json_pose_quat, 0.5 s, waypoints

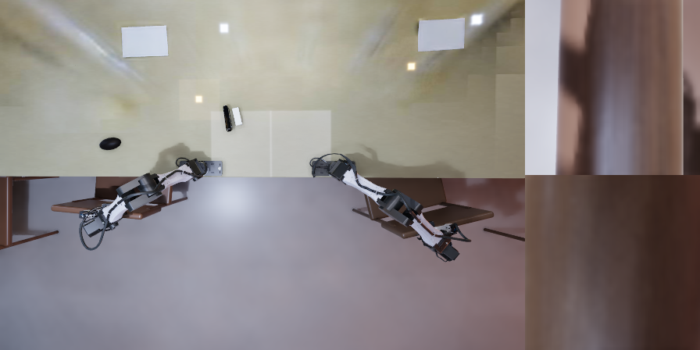R -272 -730 34, 10 -33 -94, -96 -30 0, 32. L -204 732 45, 3 49 -87, 100 -7 0, 31. Camera 6 0 1468, -3 1 -100, 0 -100 -1
{"right": {"position": [-0.272, -0.730, 0.034], "rotation": [0.103, 0.793, -0.584, 0.141], "gripper": 0.032}, "left": {"position": [-0.204, 0.732, 0.045], "rotation": [0.176, -0.709, -0.657, -0.187], "gripper": 0.031}}

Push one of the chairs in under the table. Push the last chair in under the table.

{"right": {"position": [-0.267, -0.686, 0.079], "rotation": [0.138, 0.828, -0.524, 0.145], "gripper": 0.010}, "left": {"position": [-0.119, 0.739, 0.084], "rotation": [0.187, -0.721, -0.630, -0.221], "gripper": 0.008}}
